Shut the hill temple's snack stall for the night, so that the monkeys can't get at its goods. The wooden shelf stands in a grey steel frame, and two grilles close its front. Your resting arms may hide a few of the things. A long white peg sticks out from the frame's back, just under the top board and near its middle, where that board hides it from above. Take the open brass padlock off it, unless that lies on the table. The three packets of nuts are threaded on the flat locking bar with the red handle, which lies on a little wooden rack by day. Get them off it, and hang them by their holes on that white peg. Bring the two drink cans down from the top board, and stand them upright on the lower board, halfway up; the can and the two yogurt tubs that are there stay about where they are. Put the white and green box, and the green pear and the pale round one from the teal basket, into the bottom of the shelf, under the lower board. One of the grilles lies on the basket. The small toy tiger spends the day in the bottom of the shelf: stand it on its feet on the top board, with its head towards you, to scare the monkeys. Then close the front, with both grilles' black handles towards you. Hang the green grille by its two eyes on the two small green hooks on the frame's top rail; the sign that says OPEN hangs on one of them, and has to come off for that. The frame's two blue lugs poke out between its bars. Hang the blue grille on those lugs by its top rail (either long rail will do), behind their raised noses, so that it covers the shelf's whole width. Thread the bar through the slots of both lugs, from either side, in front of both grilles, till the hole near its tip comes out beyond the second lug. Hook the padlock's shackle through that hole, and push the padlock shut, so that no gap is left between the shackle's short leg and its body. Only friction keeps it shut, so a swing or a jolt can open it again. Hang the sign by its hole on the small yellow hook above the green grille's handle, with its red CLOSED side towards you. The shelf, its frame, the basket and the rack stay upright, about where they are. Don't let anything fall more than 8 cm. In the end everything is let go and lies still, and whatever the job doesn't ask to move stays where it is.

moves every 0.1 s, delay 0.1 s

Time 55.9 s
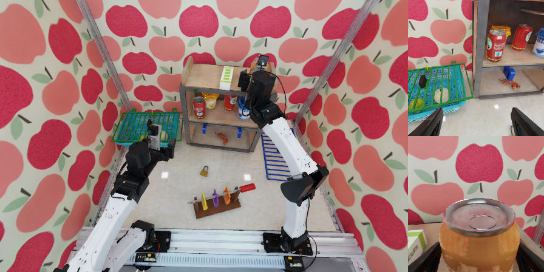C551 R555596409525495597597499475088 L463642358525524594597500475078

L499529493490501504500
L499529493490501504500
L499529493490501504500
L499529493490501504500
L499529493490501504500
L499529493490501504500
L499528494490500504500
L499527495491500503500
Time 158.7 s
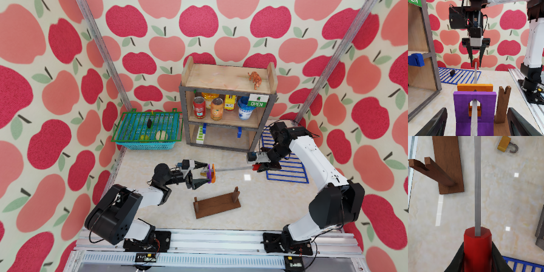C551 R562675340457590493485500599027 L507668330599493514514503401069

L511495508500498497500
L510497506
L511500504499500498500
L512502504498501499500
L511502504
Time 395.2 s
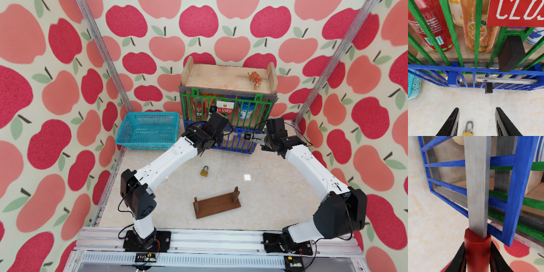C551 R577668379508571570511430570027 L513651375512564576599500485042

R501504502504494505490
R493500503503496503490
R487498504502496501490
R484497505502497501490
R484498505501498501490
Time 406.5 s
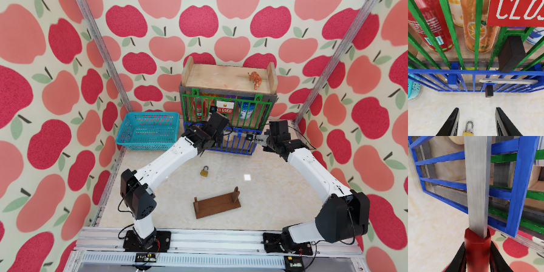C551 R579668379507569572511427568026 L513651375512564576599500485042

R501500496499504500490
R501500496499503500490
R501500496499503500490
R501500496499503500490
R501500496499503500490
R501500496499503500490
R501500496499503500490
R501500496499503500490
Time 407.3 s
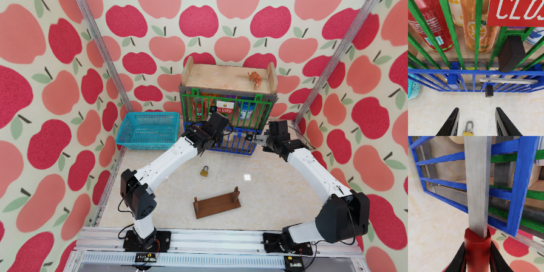C551 R579668379507569572512428568026 L513651375512564576599500485042

R501500497
R501500498
R501500498
R502500499
hold
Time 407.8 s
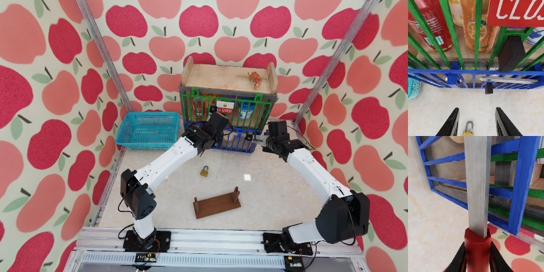C551 R579668378508569572514428568026 L513651375512564576599500485042

hold
hold
hold
hold
hold
L504494504507499498540
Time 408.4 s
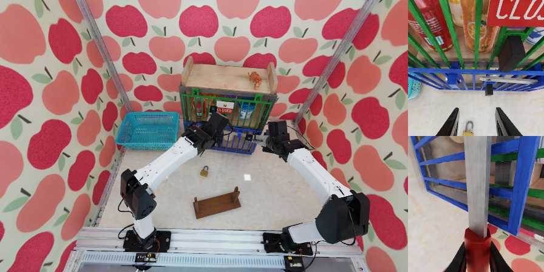C551 R579668378508569572514428568026 L513651375512564576599500485042

L508489508515499496540
L512488509521499495531
L514480507526499493512
L514474505528499491506
L513473504529499491500
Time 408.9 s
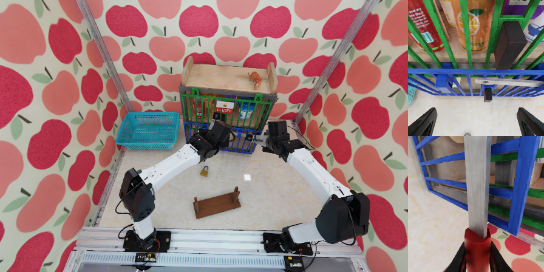C551 R579668378508569572514428568026 L516658377512554583599503484092

L513480504526499492500
L513487505524499494500
L512487504521499494500
L510487504519499495500
L510491505515499496500
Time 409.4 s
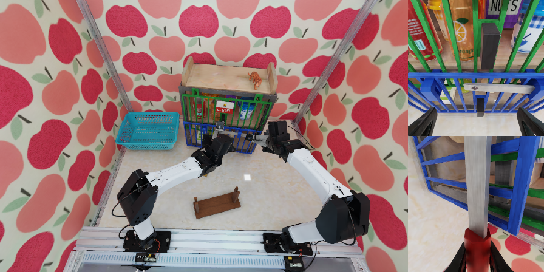C551 R579668378508569572514428568026 L521660377514530594599503484093

L510499506511500497500
L508500512508500498500
L505499515506501498500
L503495516504501497500
L503492513504501497500
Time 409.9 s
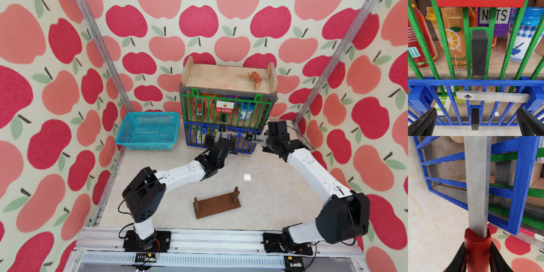C551 R579668378509569572514428568026 L524661380515522596599502484093

L503493513503501497500
L506493512502501498500
L506494512
L506495512502500498500
L504497512
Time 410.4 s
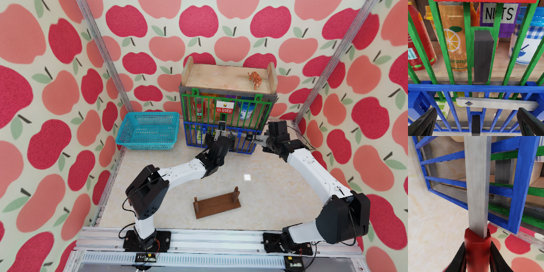C551 R579668378509569572514428568026 L524662383514522597599502485093

L504497510
L503494508
L503491506
L504490505
L504490505
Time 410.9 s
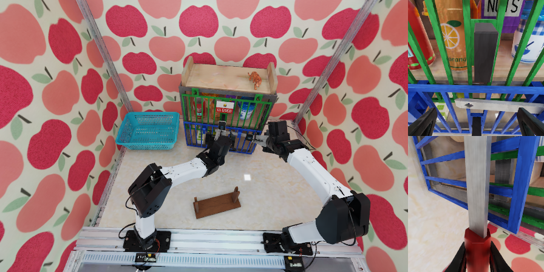C551 R579668378509569572514428568026 L524664385514522597599502486093

L504491505
L504491505
L504491505
L504491505
L504491505
L503492504
L501496503
L501499501
hold
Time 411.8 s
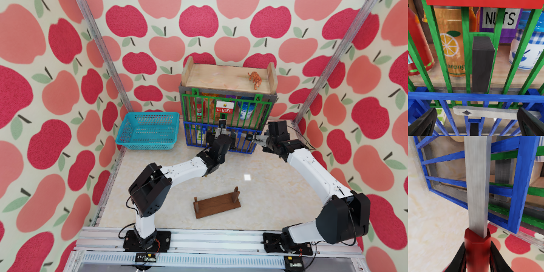C551 R579668378509569572514428568026 L525661386514520597599500485093

hold
L501502503499500501500
L502503505
L502503507
L500504507
L500504508
L500503508
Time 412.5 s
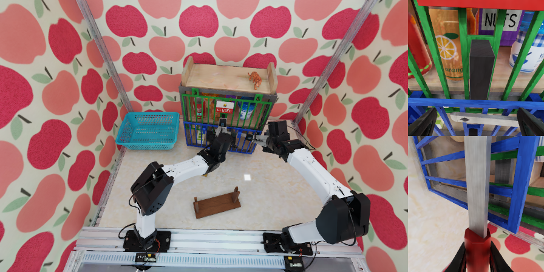C551 R579668378509569572514428568026 L525661388514519597599500485093

L501503508
L501503507
L501504507
L501504508
L500504505
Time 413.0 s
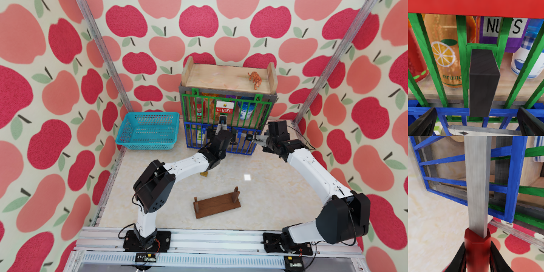C551 R579668378509569572514428568026 L526660392514519597599499485093

L500505502
L500506500
L500505499
L500505499
L500505499
L500505499
L500505499
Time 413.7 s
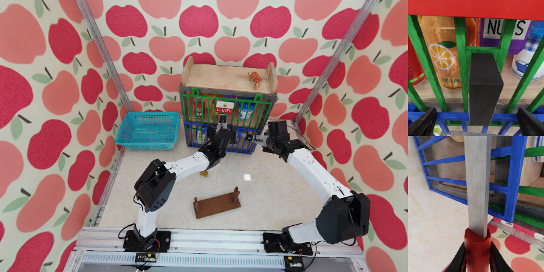C551 R579668378509569572514428568026 L526661393514519597599500485093

L500504500
L500504500
L500503500
L500503500
L500503500
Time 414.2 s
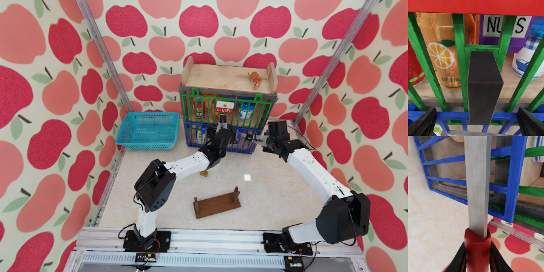C551 R579668378509569572514428568026 L526661393514520597599501485093

L500503500
L500503500
L500503500
L500503500
L499503500
L500503500
L500503500
L499503500
L499503500
L499503500
L499503500
L499503500
L498499491
L497496482499498500500
L495496472
L492496465498498500500
L491493463497499500460
L490487467497499499460
L490481474495500498467
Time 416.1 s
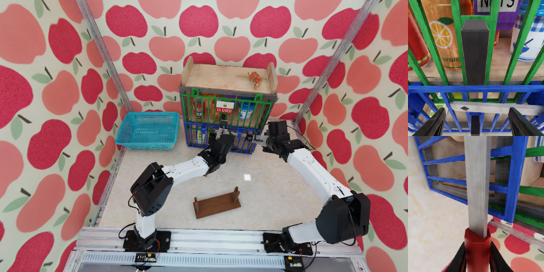C551 R579668378509569571513428568026 L525664384514526596599505484053

L491478479494501497486
L485479484490500498493
L482479488487499498500
L480474488485499498500
L477473486484498498500
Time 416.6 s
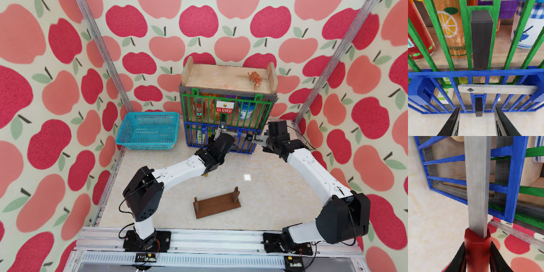C551 R579668378509569571513428568026 L522663379514539591598505483040

L477477485483498499500
L479482484482499500500
L481484484483499500500
L482485485484499500500
L486486489488499500500
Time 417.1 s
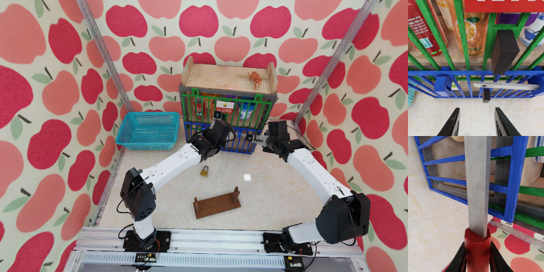C551 R579668378509569571513428568026 L516655377512556582599503484040

L489488493490499500500
L493496495493500501500
L495500495496500501500
L497502495
L499499497
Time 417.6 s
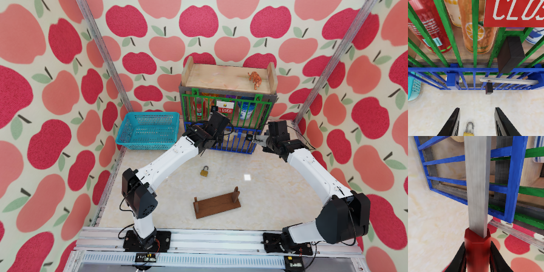C551 R579668378509569572513428568026 L513652376511564576599502484040

L499497498
L499497498
L499497498
L499497499
L499496499
L499496499
L499496499
L499496499
L499496499
L499496499
L499496499
L499497499
L499497499
L499497499
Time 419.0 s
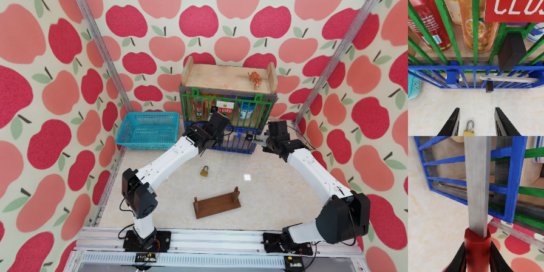C551 R579668378509569572513428568026 L513652375511565575599502484040

L499497499
L499497499
L499496499
L499495499
L499495500
L499495500
L499495500
R498499502 L499495500
R496498504 L498495500
R494497506 L498495500
R492496507501499500490 L499496500
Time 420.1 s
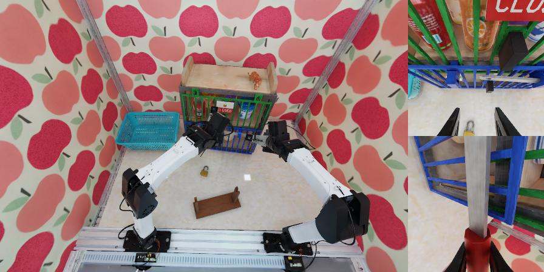C551 R578668378508570571513428569026 L513652376511565575599502484040

R494495506 L499496499
R495496505 L499496499
R494496506501499500490 L499496499
R493496506 L499496499
R492495506 L499496499
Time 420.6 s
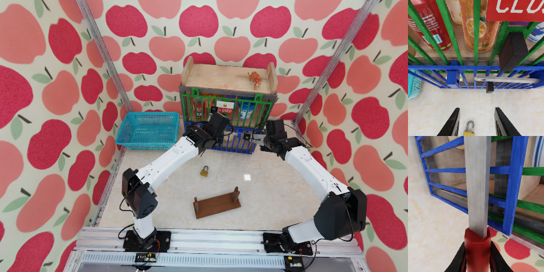C551 R575668380506570571512429569026 L513652376511565576599502484040

R491496506502499500490 L499496499
R491496506 L499497500
R492497505
R492498505501499500490
R493499505
